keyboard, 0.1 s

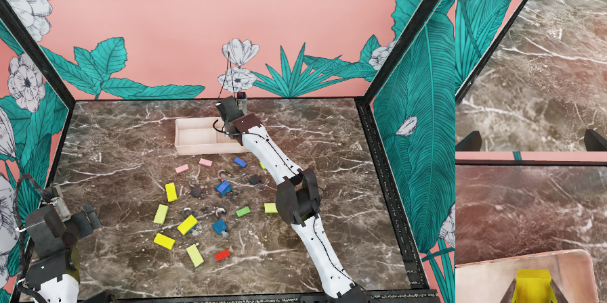R 57 870 599, 15 78 61, 99 -11 -10, 28. L -416 782 244, -33 67 67, 90 0 43, 91. Camera 920, 0 87 49, 100 0 0

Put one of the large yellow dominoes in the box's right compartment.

R> x12
